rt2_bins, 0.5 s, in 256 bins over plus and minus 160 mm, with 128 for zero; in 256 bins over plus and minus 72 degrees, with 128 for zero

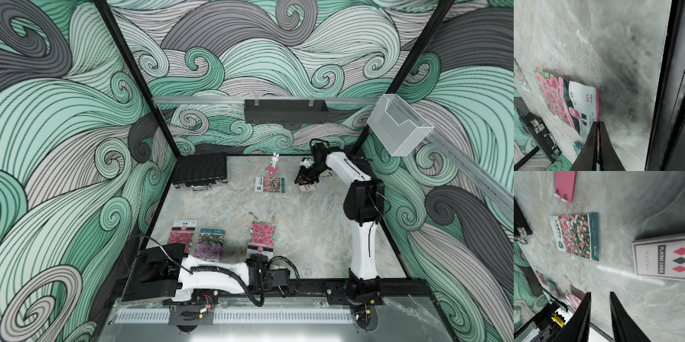R 454 -155 97, 1 50 -87, -6 -87 -50, 22. L 99 51 41, 50 -7 -86, -85 13 -51, 2. Camera -55 60 795, 64 0 -77, 0 -100 0

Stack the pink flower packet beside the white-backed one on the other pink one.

0 128 128 128 128 128 128 194 128 130 136 128 128 145 255
